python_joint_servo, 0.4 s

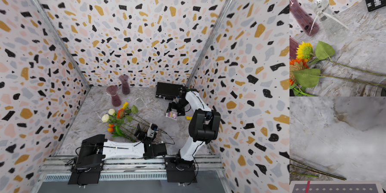R joints -6 106 87 -75 -18 3, 331 -299 133, -2 30 -95, -19 -94 -29, 88. L joints -84 119 84 -47 -72 -55, 206 -71 146, 95 6 -29, -7 -91 -42, 98. Camera -54 -52 793, 64 -3 -76, -1 -100 2
right.servo_j([-0.112, 1.855, 1.518, -1.306, -0.309, 0.045])
right.gripper.move(0.088)
left.servo_j([-1.464, 2.075, 1.472, -0.821, -1.259, -0.956])
left.gripper.move(0.098)

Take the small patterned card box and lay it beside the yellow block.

right.servo_j([-0.234, 1.964, 1.561, -1.376, -0.181, -0.036])
right.gripper.move(0.082)
